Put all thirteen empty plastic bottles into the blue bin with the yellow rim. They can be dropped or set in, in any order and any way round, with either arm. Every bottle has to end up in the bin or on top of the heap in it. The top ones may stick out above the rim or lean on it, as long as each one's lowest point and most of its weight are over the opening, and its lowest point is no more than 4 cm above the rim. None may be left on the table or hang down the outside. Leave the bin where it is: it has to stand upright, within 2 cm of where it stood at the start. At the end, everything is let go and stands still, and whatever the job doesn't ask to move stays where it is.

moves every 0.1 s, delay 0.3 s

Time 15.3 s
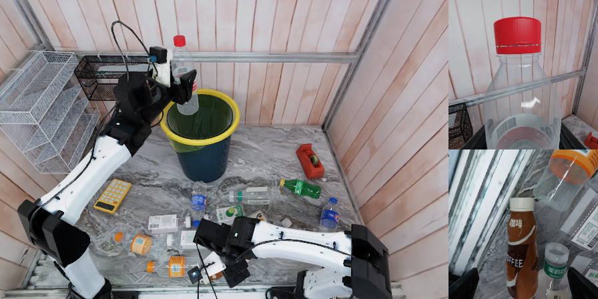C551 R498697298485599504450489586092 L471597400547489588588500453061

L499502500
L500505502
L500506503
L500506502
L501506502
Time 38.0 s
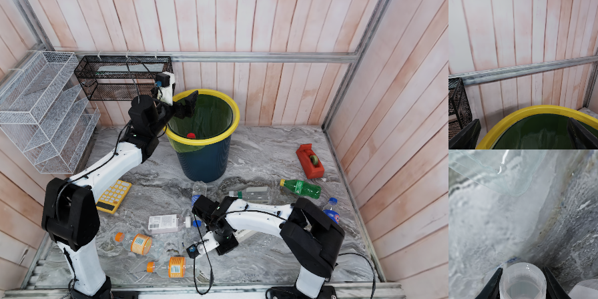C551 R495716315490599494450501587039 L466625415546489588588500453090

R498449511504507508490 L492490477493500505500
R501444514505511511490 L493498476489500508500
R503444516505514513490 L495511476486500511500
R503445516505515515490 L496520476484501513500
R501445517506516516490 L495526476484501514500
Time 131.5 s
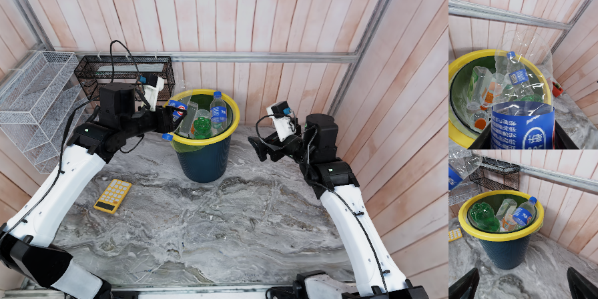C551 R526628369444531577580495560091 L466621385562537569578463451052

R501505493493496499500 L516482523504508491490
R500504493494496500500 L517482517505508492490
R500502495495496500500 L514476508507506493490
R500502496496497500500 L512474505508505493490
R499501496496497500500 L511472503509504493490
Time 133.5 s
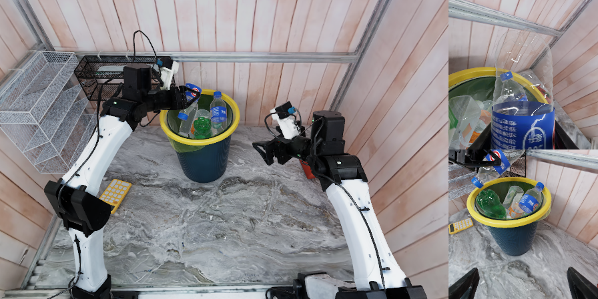C551 R528631366440540569576502565091 L475623405575530560566451442052

L500491497
L500493497
L500495497
L500496497
L500497497
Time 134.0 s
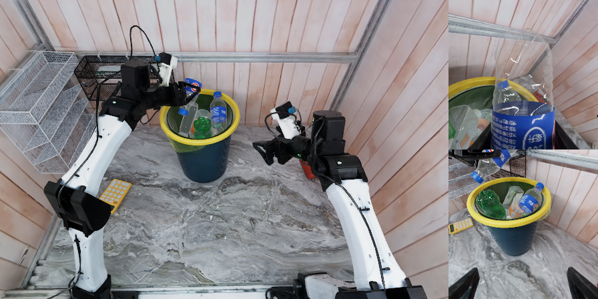C551 R528630366440540569576502565091 L476620406575526561564452441052

L500498497
L500498497
L500498497
L500498497
L500498497
L500499498
hold
L500503500
L500504501
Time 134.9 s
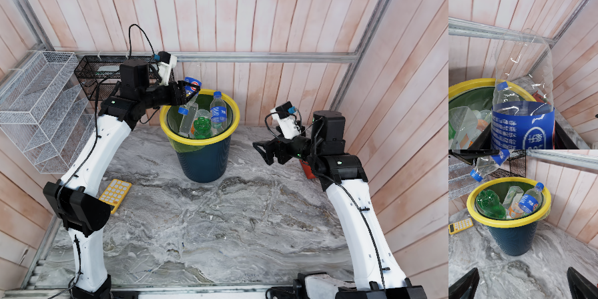C551 R528630366440540569576502565091 L475618405575525561564452440052

L500504501
L495518506498496507490
L489532511496491513490
L489532511496491513490
L491536513495492513490
L494540514495492514490
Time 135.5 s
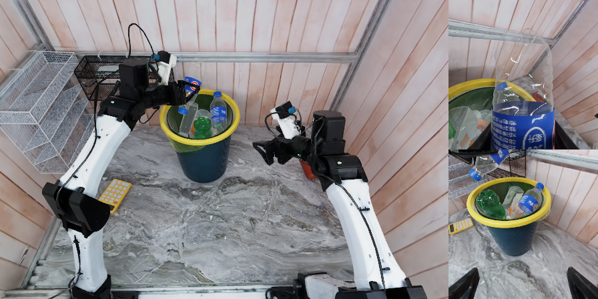C551 R528630366440540569576501565091 L475620406573527563567454442051

L500541511495495512490
L505541508494497510490
L505537508494499508540
L502530509495499506540
L499525510496499504529
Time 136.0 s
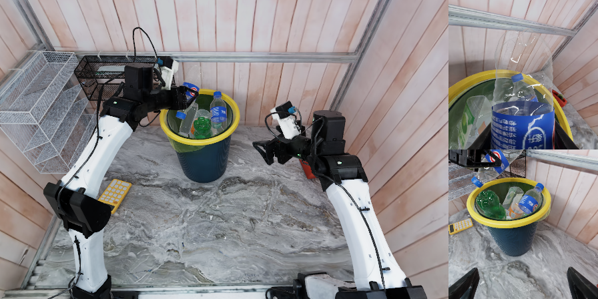C551 R528630366440540570576501565091 L474626406565537567576461448052

L499524510496498504500
L499524510496499504500
L499524510496499504500
L500522509496499503500
L495511502497499502500
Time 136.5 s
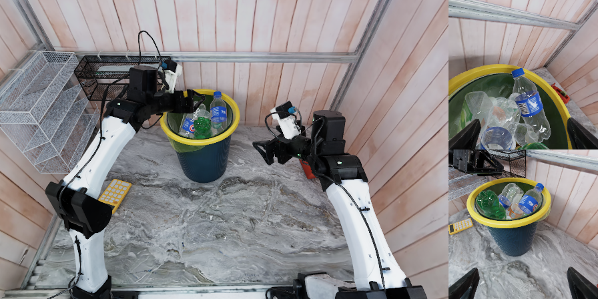C551 R528630366440540570576501565091 L474628406564539566577463448090

L490496493
L482482483
L476473475
L469464468503500499500
L466457463506501499500
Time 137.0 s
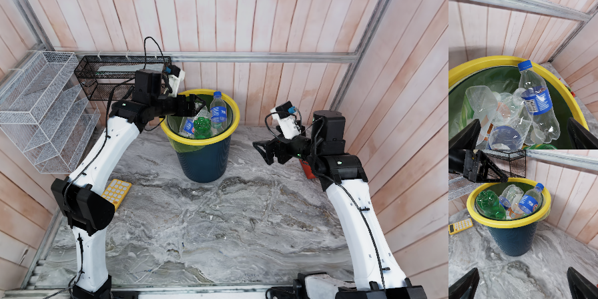C551 R528630366440540570576501565091 L474636407562545564578463451090

L467461461507503500500
L469469461507504501500
L470479463507504502500
L469486463507504503500
L469487464509505504500
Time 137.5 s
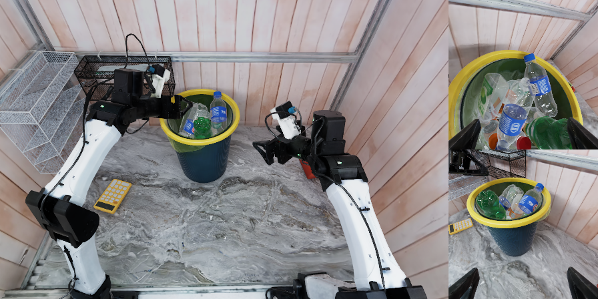C551 R528630366440540570576501565091 L462628397560545566580466451090

L469485464511505504500
L470484465512505504500
L472485466513505504500
L473487468514505505500
L474489469514504505500
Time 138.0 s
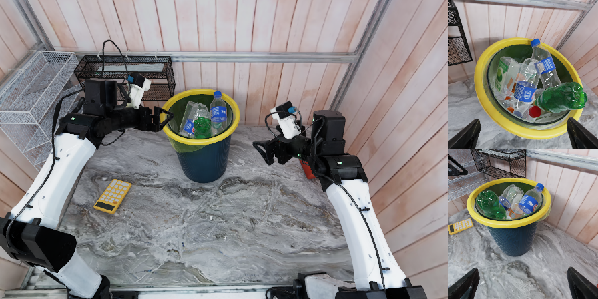C551 R528630366440540570576501565091 L448629385558547567582473449090

L475491471514504505500
L477491473513504505500
L485489480511504503500
L489489482510504503500
L491491484509504503500
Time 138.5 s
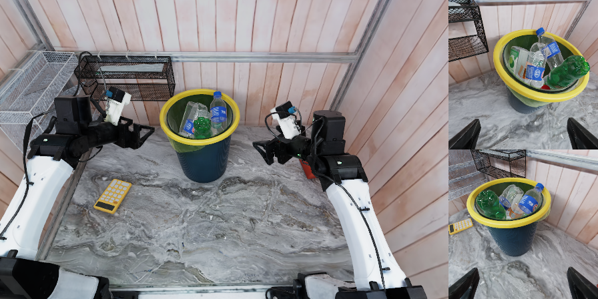C551 R528630366440540570576501565091 L436631375554545571583485446090

L490493484508503502500
L492492485508502501500
L494491486508502501500
L496490488507502501500
L495490489507502501500
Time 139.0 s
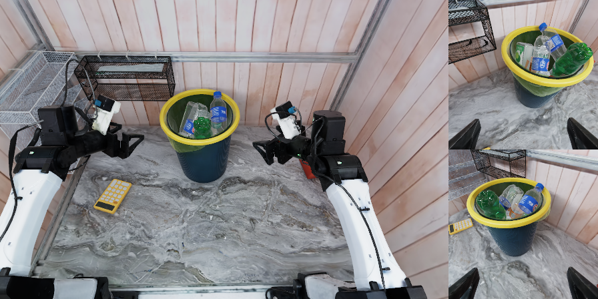C551 R528630366440540570576501565091 L430632371552544573583493445090

L495491489507502500500
L495493489506502500500
L496491490506502500500
L499489492506503499500
L501490493505503499500
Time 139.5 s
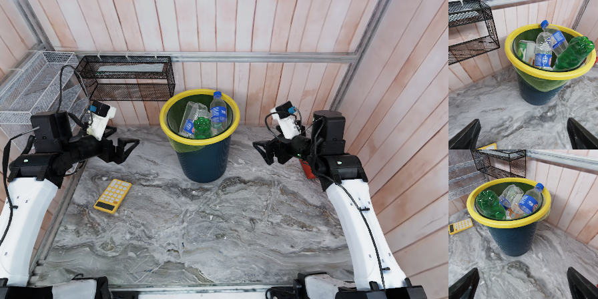C551 R528630366440540570576501565091 L427633368551543575584497445090

L502490493504503499500
L502490494504502498500
L502490494504502498500
L502490494504502498500
L502491494503502498500
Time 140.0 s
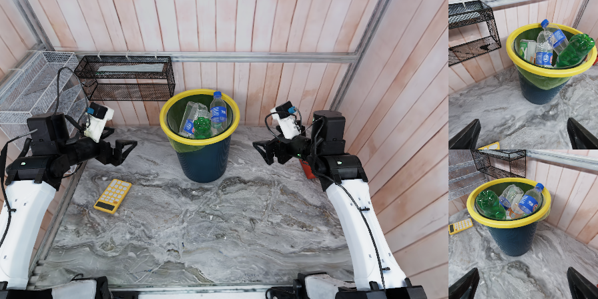C551 R528630366440540570576501565091 L426633367551543575583499445090

L501494497
L501498499
hold
hold
hold
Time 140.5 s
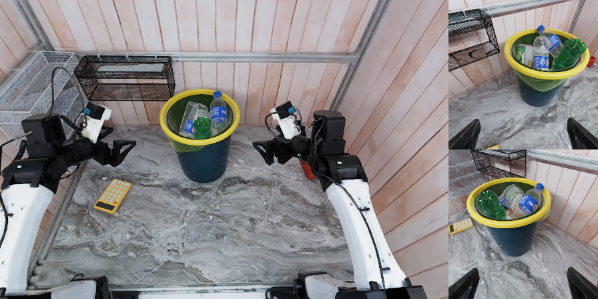C551 R528630366440540570576501565091 L427630366553539575582499443090

hold
hold
hold
hold
hold
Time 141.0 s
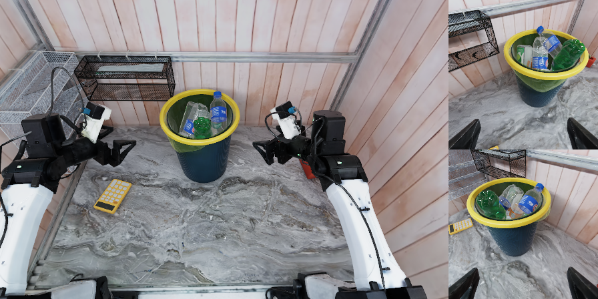C551 R528630366440540570576501565091 L427630366553539575582499443090

hold
hold
hold
hold
hold
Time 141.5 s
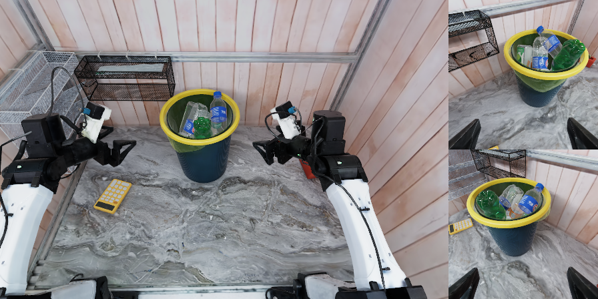C551 R528630366440540570576501565091 L427630366553539575582499443090

hold
hold
hold
hold
hold
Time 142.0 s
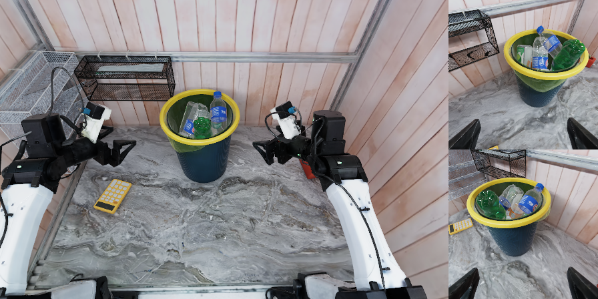C551 R528630366440540570576501565091 L427630366553539575582499443090

done
